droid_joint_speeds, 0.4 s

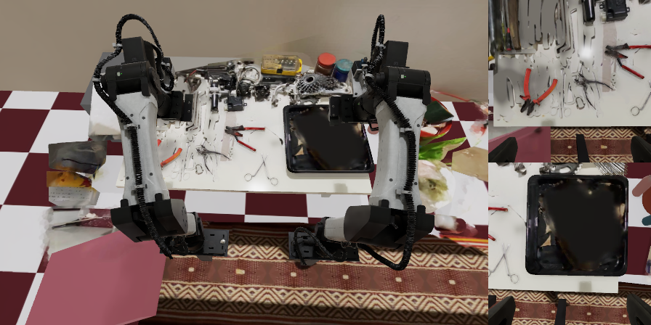R joints -8 77 95 -82 -5 -10, 282 -226 288, 44 2 -90, 6 -100 1, 94. L joints 13 77 97 -84 6 12, 273 243 295, 44 0 -90, -1 -100 0, 94. Camera -165 26 846, 47 3 -88, 4 -100 -2

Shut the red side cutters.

[0.77, 0.47, -0.19, 0.37, 0.13, -0.17, 0.00, 0.00, 0.00, 0.00, 0.00, 0.00, 0.00, 0.00]
